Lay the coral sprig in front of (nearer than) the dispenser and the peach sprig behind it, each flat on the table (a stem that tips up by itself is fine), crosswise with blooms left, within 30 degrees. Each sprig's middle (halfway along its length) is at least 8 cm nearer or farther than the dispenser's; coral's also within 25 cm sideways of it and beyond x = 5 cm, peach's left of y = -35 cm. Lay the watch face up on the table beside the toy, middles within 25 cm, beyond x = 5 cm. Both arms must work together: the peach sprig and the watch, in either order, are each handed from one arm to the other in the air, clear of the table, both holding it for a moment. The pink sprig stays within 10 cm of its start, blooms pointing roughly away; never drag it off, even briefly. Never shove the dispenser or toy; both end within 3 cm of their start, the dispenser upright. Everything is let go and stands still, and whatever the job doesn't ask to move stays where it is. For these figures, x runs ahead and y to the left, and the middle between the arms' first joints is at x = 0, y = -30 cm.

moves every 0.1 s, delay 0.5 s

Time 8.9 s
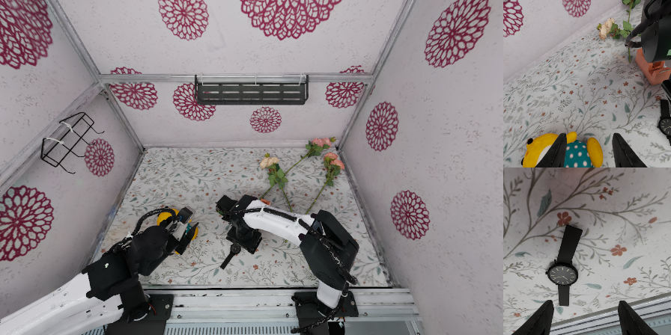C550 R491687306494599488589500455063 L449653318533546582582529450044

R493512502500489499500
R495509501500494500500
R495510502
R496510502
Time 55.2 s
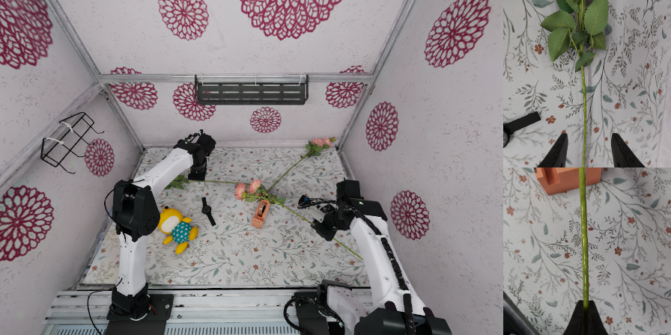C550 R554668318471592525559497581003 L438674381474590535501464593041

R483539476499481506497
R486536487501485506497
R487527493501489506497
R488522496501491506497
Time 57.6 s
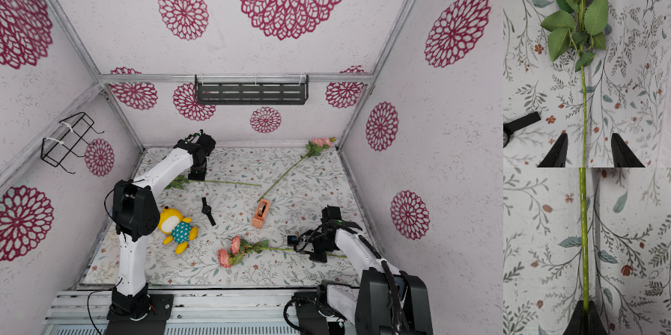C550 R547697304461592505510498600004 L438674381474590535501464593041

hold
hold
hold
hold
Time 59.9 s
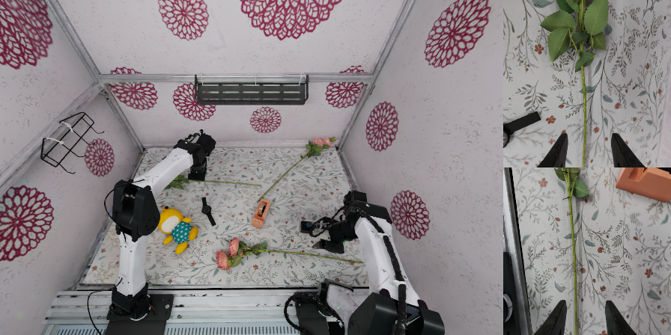C550 R554671306458590509513497599037 L438674381474590535501464593041

R505498500
R504498501
R503498501
hold
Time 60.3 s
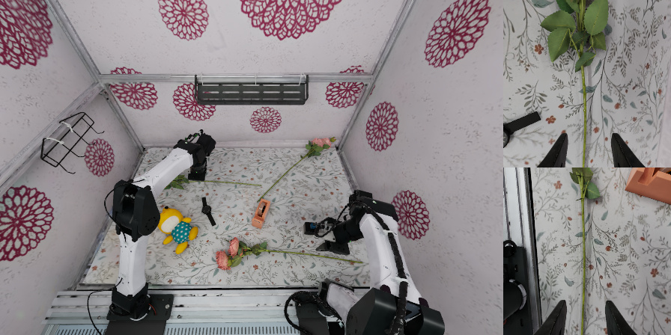C550 R555669303456590504509500600037 L438674381474590535501464593041

hold
hold
hold
hold
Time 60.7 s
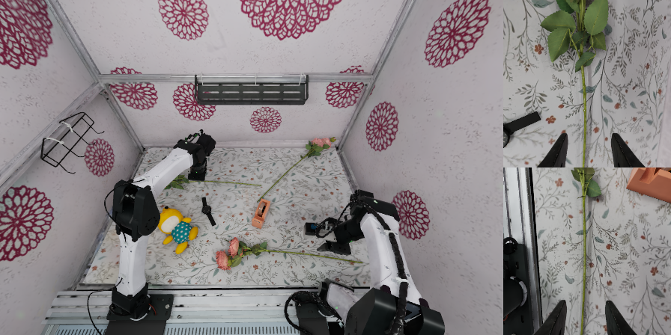C550 R556668303458590504509500600037 L438674381474590535501464593041

hold
hold
hold
hold
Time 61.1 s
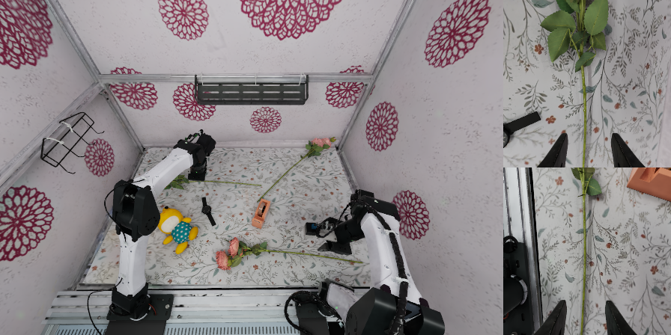C550 R556668303458591503509500600037 L438674381474590535501464593041

hold
hold
hold
hold
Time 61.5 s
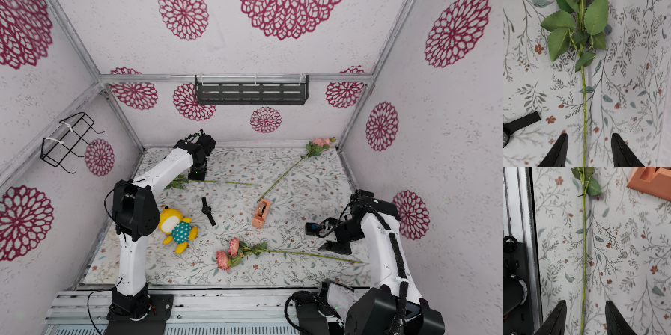C550 R556668303458591503509500600037 L438674381474590535501464593041

hold
hold
hold
hold
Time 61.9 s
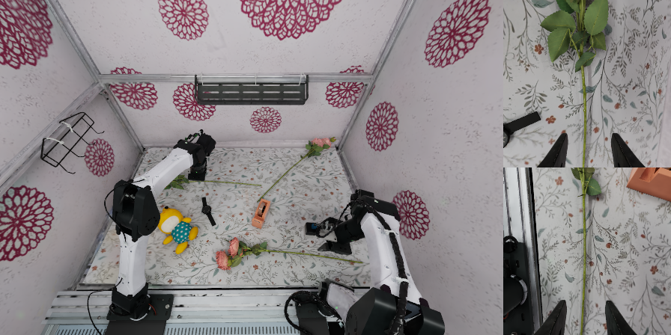C550 R556668303458591503509500600037 L438674381474590535501464593041

done
